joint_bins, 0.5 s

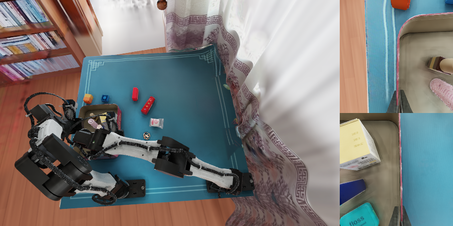R joints 73 147 132 -65 28 71, 233 256 49, 50 2 -87, 0 -100 -2, 2. L joints 42 96 56 -31 15 40, 291 436 50, 41 2 -91, 0 -100 -3, 2. Camera -2 19 816, 39 -1 -92, -6 -100 -1

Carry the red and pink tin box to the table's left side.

129 128 130 126 128 129 0 128 128 129 128 128 127 0
